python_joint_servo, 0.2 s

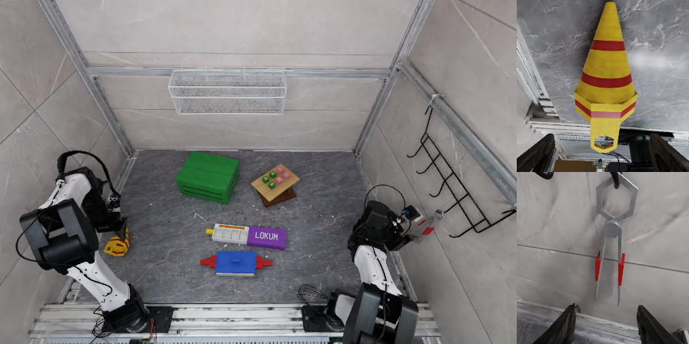R joints -22 62 25 14 54 18, 217 -541 182, 19 -95 -24, -98 -21 3, 55. L joints 27 105 81 -85 -7 19, 225 445 97, -34 -3 -94, 12 -99 -1, 87. Camera -138 -54 877, 65 -1 -76, -1 -100 1
right.servo_j([-0.385, 1.087, 0.436, 0.236, 0.934, 0.307])
right.gripper.move(0.055)
left.servo_j([0.475, 1.836, 1.412, -1.487, -0.128, 0.327])
left.gripper.move(0.087)

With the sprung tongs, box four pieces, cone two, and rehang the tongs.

right.servo_j([-0.392, 1.075, 0.444, 0.256, 0.965, 0.310])
left.gripper.move(0.088)
